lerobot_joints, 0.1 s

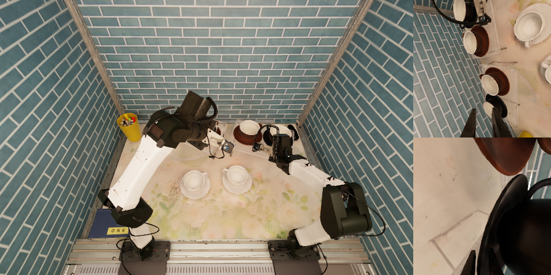R joints 9 87 53 -7 22 -71, 422 -302 150, 75 -26 -61, 57 -22 79, 18. L joints -44 101 138 -81 -2 87, 297 32 409, 55 -46 -70, -54 44 -72, 18. Camera -132 57 892, 65 -1 -76, -1 -100 0
{"right_j1.pos": 9.1, "right_j2.pos": 87.2, "right_j3.pos": 53.2, "right_j4.pos": -7.2, "right_j5.pos": 22.1, "right_j6.pos": -71.1, "right_grip.pos": 19, "left_j1.pos": -43.5, "left_j2.pos": 101.2, "left_j3.pos": 137.9, "left_j4.pos": -81.3, "left_j5.pos": -2.4, "left_j6.pos": 87.0, "left_grip.pos": 19}

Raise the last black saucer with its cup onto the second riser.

{"right_j1.pos": 8.0, "right_j2.pos": 90.6, "right_j3.pos": 60.4, "right_j4.pos": -24.8, "right_j5.pos": 18.6, "right_j6.pos": -69.2, "right_grip.pos": 19, "left_j1.pos": -43.5, "left_j2.pos": 101.2, "left_j3.pos": 137.9, "left_j4.pos": -81.3, "left_j5.pos": -2.4, "left_j6.pos": 87.0, "left_grip.pos": 19}
